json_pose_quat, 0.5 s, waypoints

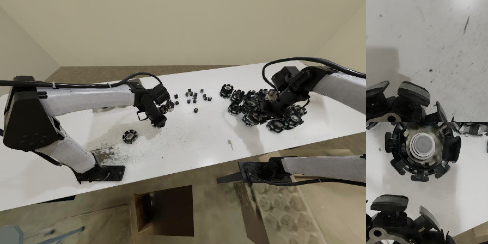R 240 -399 148, 11 -6 -99, -31 -95 3, 34. L 249 132 81, 11 -12 -99, -73 -68 1, 34. Camera -61 1 573, 54 1 -84, 0 -100 -1
{"right": {"position": [0.240, -0.399, 0.148], "rotation": [0.022, 0.986, -0.158, 0.058], "gripper": 0.034}, "left": {"position": [0.249, 0.132, 0.081], "rotation": [0.035, 0.914, -0.397, 0.074], "gripper": 0.034}}

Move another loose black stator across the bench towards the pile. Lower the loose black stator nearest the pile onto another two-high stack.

{"right": {"position": [0.227, -0.524, 0.147], "rotation": [0.028, 0.954, -0.288, 0.075], "gripper": 0.000}, "left": {"position": [0.237, 0.004, 0.078], "rotation": [0.055, 0.876, -0.468, 0.101], "gripper": 0.000}}
